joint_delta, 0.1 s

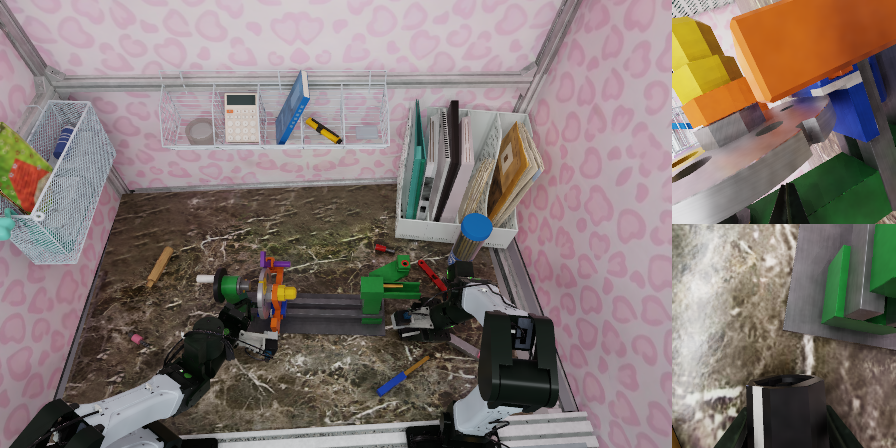R joints -9 94 46 -44 -33 -105, 249 -249 24, 4 55 -83, 99 7 10, 46. L joints -34 70 15 34 -13 104, 303 144 110, 88 -32 -36, -21 42 -88, 0. Camera -88 -45 979, 57 -3 -82, -5 -100 0

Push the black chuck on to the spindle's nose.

R500500500500500500456 L514526479504545517500
